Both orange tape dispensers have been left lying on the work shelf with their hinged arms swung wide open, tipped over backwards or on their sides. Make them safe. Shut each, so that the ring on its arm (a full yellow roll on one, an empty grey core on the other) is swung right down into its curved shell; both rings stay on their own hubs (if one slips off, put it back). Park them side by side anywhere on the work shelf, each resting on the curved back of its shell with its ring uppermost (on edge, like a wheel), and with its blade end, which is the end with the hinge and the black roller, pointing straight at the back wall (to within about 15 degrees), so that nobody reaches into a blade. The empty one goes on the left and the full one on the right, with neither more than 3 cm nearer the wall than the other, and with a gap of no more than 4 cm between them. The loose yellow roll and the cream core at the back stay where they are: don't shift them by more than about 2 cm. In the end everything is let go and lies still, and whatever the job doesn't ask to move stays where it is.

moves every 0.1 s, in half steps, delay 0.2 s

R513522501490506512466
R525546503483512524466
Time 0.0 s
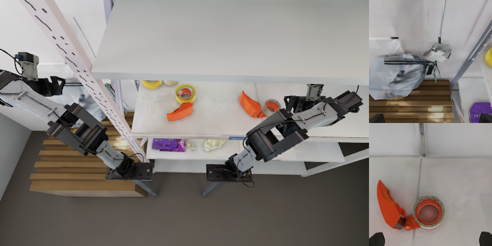C562 R620654367502556583600501497092 L366630371502556583600498499092

R540560503476518532484
R546554504474522532500
R546544506474522532500
R547542508474522530500
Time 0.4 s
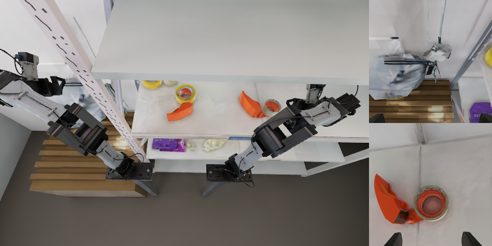C562 R624666366497565576598518489059 L366630371502556583600498499092

R545544510474522530500
R542544513472522531500
R538544516472522529500
R537542518472522529500
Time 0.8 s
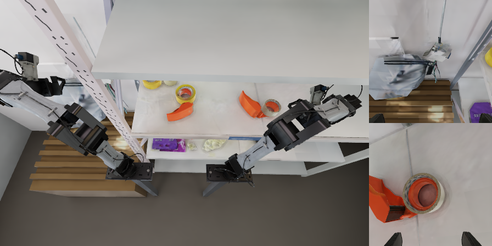C562 R630676366490575565590535474059 L366630371502556583600498499092

R531538520469524527500
R529538520469524525500
R524534523466526524500
R519532522464526522500
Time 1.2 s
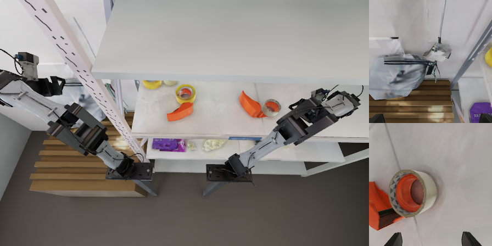C562 R634684367482583553579544458059 L366630371502556583600498499092

R510528525463528518500
R503524524462530515500
R493518522459532511500
R486514521457532508500
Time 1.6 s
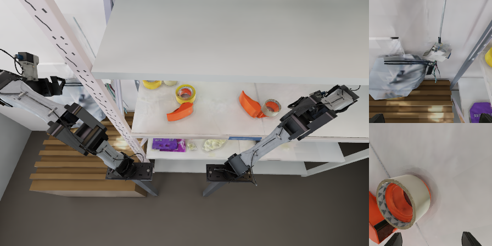C562 R634689370476589539567544440059 L366630371502556583600498499092

R480512519456534504500
R475512516454534498500
R471508507454532494500
R474506502457530491500
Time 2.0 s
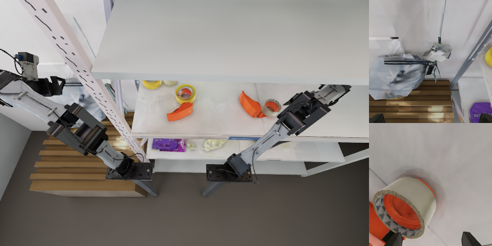C562 R629691373476595521555532423059 L366630371502556583600498499092

R485504499465524489500
R491502496473520490500
R495500495477514489500
R493498495481512490500
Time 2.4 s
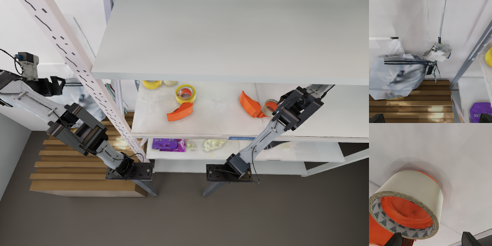C562 R623692373479597506546516413059 L366630371502556583600498499092

R487498497481510490500
R485496497484508491500
R482496494482508492500
R486494491484506493500
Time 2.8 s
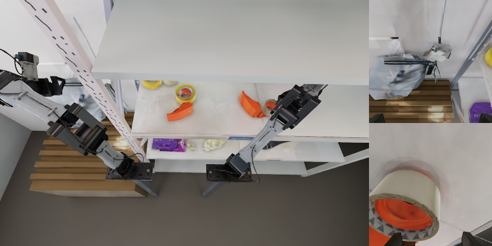C562 R622693373482598499542507410059 L366630371502556583600498499092

R490494492488504494500
R497494495495502495500
R497494495495502495500
R497494497
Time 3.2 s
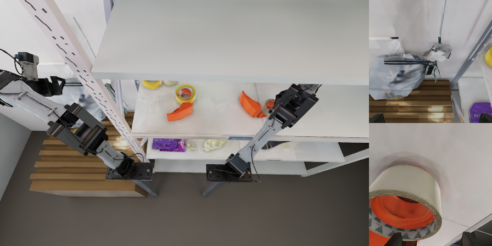C562 R620693372483598494540502408059 L366630371502556583600498499092

R498492498
R498490498
R498492498
R500492498
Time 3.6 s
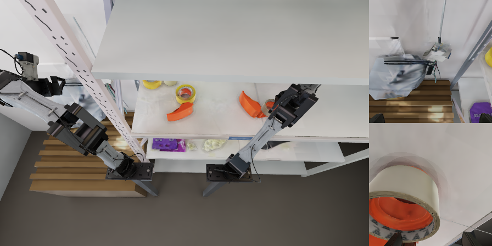C562 R620693372484598492539499408059 L366630371502556583600498499092

R500490500
R500488502
R500490502
R500490502
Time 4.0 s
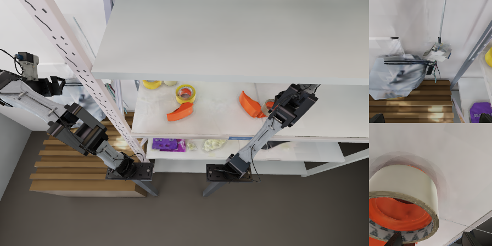C562 R620693371484598491539498408059 L366630371502556583600498499092

R500494502
hold
hold
hold
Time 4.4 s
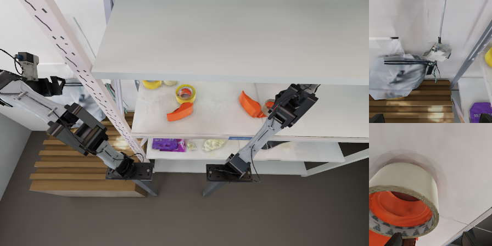C562 R620692371485599492539499408059 L366630371502556583600498499092

R502516502
R502530502497500503500
R500540498495500503500
R502548500495500503500
R499548496493500504500
R499548496493500504500
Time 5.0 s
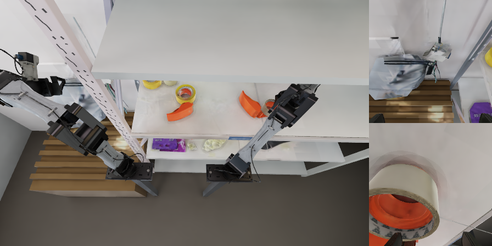C562 R620693372485599492540499408059 L366630371502556583600498499092

R497552497493500506500
R497552497493502506500
R497550495493502506500
R497550495493500506500
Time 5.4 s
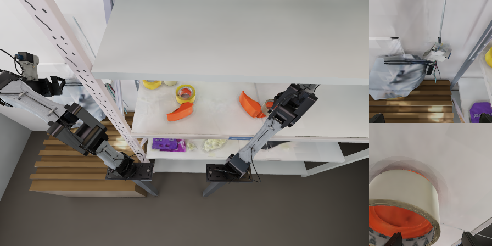C562 R620696372486599492540499408059 L366630371502556583600498499092

R497552495493500506500
R497552497493500506500
R497550495493500506500
R497546495493500506500
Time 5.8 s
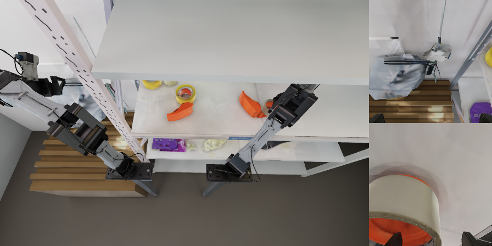C562 R620698372486599493539499408059 L366630371502556583600498499092

R496542493494500508500
R497538495493500506500
R497538495493500506500
R497538495493500506500
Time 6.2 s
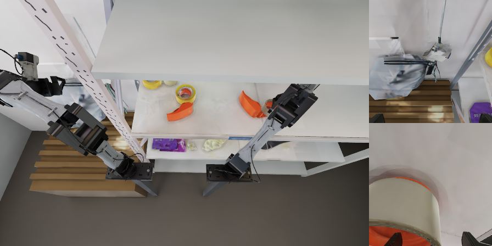C562 R620699372486599493539499408059 L366630371502556583600498499092

R497534495493500506500
R497524495495500505460
R500510498498500502460
R502500500500500500463
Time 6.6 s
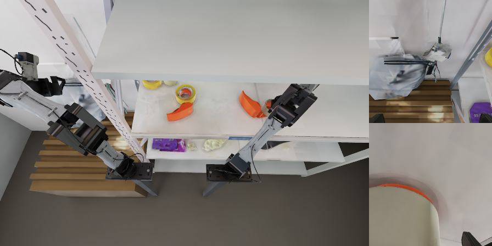C562 R619704371484598490539497408037 L366630371502556583600498499092

R502498500500500500481
R500498500500500500485
R502498500500500500486
R500498500500500500486
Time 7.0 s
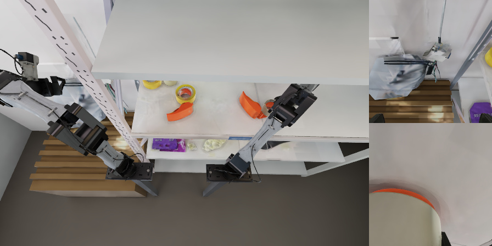C562 R619704371483598489539497408015 L366630371502556583600498499092

R500498500
R502500502
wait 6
R502478502
R500454500
R500446520517498504490
R503444542537494508490
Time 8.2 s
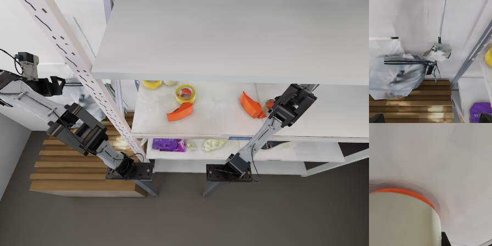C562 R619702370483598488539495408015 L366630371502556583600498499092

R493452551547490518490
R482452555553488525490
R475456553556486529490
R467460554558484530490
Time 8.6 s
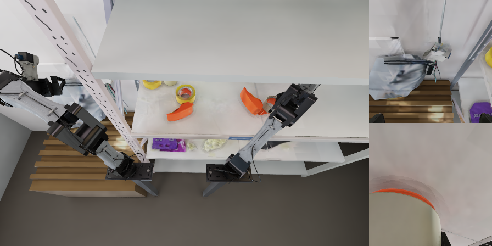C562 R619699375477597500543510410015 L366630371502556583600498499092

R456464551558482530490
R445470545556482532490
R434472535557482534490
R432466534558484532490
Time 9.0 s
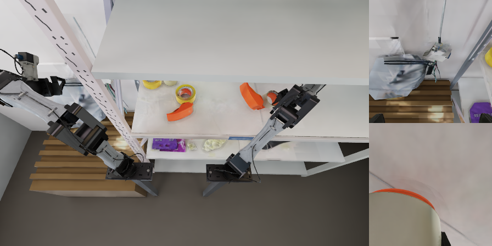C562 R614699382463591519546536419015 L366630371502556583600498499092

R429456532562484529490
R429444532565486526490
R427434533569486524490
R423432532570488521490
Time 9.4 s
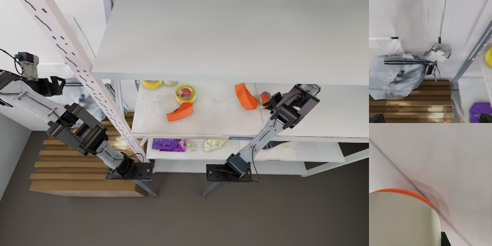C562 R604704386447578533545559433015 L366630371502556583600498499092

R418434529570488521490
R413434524570488521490
R407430523570488521490
R402428522570488519490
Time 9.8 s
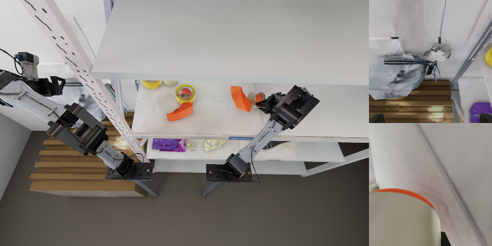C562 R595704388439562550542578454015 L366630371502556583600498499092

R400422518570488519490
R398418511568488520490
R394414503564486519490
R394412495558484520490
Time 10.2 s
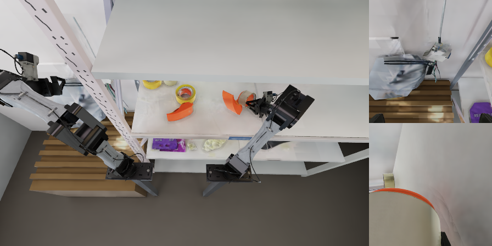C562 R581704392434543562543589484015 L366630371502556583600498499092

R420418491540486522490
R420418483531484522490
R418418480536482514490
R419422477530480514490
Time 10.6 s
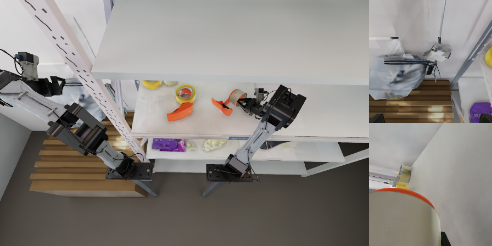C562 R569699394431527567544589510015 L366630371502556583600498499092

R413422470522478516490
R413424468523476511490
R414426466519476510490
R401420463522474505490
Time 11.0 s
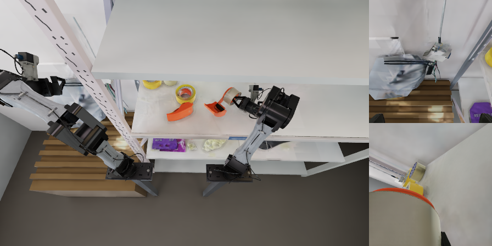C562 R558691394426516566546583532015 L366630371502556583600498499092

R393414460526472498490
R378408458524470497490
R378408460529472492490
R383412465532476489490
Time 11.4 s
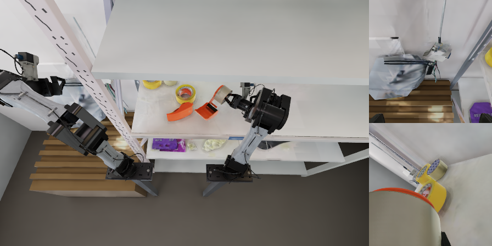C562 R542680391418509557544573552015 L366630371502556583600498499092

R387418470536480486490
R399430478535486484490
R412440481537490483490
R429450485536494486490
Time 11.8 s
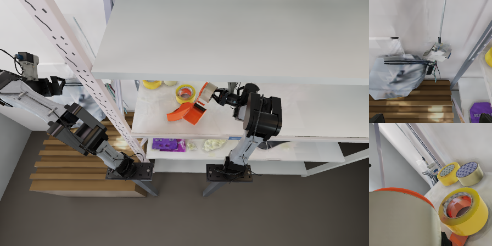C562 R522668387411506545540559570015 L366630371502556583600498499092

R432450491540496485490
R428446491542496485490
R433442494542496486490
R432434499548496487490
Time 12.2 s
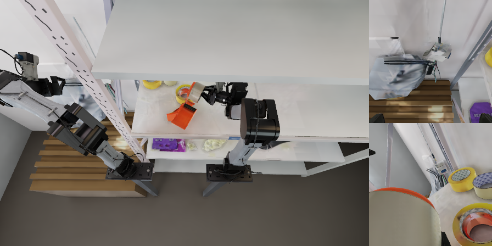C562 R509665385409507541539546579015 L366630371502556583600498499092

R430434499548496487490
R436438498544498488490
R434434496548498487490
R430430499552496486490
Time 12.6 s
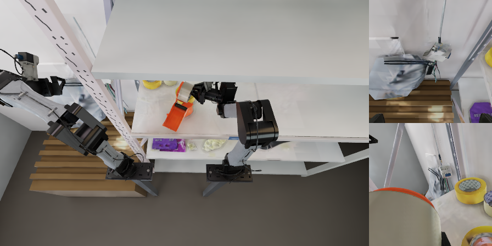C562 R496660385407507537538529588015 L366630371502556583600498499092

R438432497549496489490
R438430497553496490490
R433434494553496488490
R441440495545496490490
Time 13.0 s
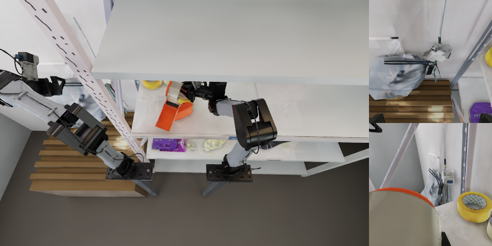C562 R485656385407508535536510593015 L366630371502556583600498499092

R446444496545496490490
R452452498543498490490
R452454496541496491490
R463464498532496495490
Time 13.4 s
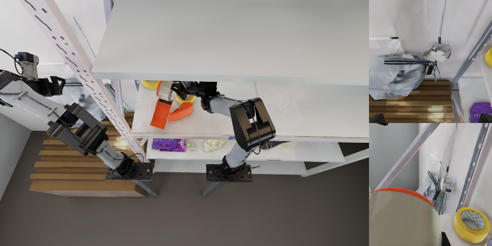C562 R475651384406508533532489594015 L366630371502556583600498499092

R471468498528498496490
R475472497525498494490
R474470495523496495490
R476468495524496497490
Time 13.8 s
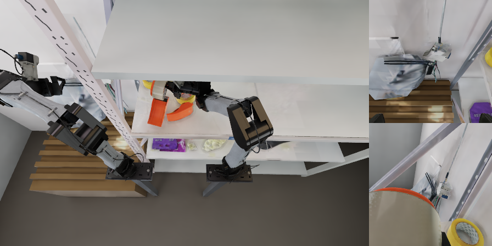C562 R469650384406509532529477593015 L366630371502556583600498499092

R478468495522496499490
R480470494520496498490
R480470494518496498490
R485468495516498500490
